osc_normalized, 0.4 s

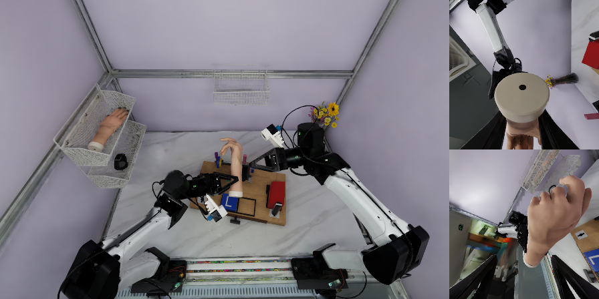R 237 -35 375, -10 99 -13, 52 -6 -85, 80. L 210 26 320, 12 -98 12, 38 -7 -92, 46. Camera -119 71 883, 63 -2 -77, -2 -100 1

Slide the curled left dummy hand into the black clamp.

[0.000, 0.000, -0.002, 0.000, 0.000, 0.000, -0.68, 0.004, 0.000, -0.002, -0.003, 0.005, -0.006, 1.00]
